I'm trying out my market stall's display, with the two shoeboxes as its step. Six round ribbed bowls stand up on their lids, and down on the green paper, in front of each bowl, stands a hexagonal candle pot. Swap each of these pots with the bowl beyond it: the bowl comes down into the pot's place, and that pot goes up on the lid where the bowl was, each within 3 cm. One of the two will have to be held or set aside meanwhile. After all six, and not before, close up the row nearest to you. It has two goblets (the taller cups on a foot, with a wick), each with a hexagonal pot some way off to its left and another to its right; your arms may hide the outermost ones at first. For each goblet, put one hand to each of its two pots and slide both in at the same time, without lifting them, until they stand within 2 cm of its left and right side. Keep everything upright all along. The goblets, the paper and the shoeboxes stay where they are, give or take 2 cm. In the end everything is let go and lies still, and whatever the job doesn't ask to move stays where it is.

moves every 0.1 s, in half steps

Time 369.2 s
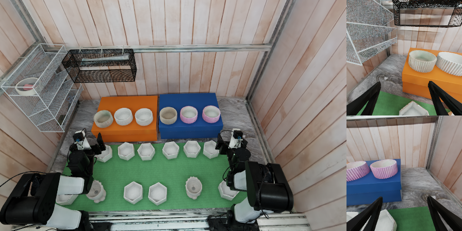C551 R569696373500512599600507499091 L400692370479508597598497521091

R496494504494498500495 L513498504496504502495
R490488510490498499495 L523494508490508502495
R484474518484498499490 L546486516482516505490
R478466523480496498490 L566472526478522506490
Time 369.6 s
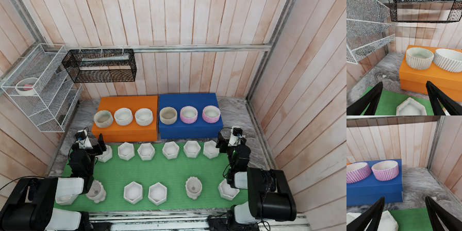C551 R567692374498515599600507501081 L404692371483513598598498518081

R475476523472494495490 L580470534471528511490
R477494519463496496490 L586484531461530513490
R482514510466498495490 L563504518462524511490
R479516511463496496490 L564510514461524513490
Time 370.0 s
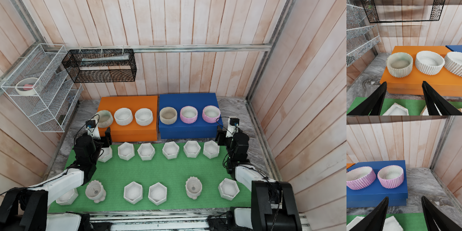C551 R563687379496525597600506503066 L416686376495525597600503504066

R478508512462496494490 L570508513459528511490
R479494513469496495490 L561496514468524511490
R475486515469496495490 L570488519469528509490
R474494514463496493490 L573500516462528511490
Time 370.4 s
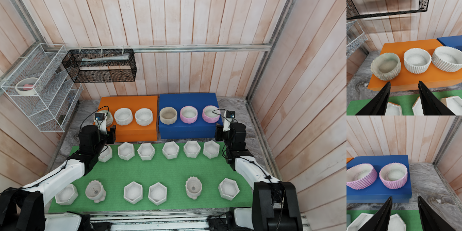C551 R560685382494539592600506504051 L426684379505539592599507491051

R475496512467496494490 L564504514465524511490
R474498516463494493490 L570498513465526511490
R474506514454494493490 L572500510462528511490
R476506511462494494490 L563500509468526508490
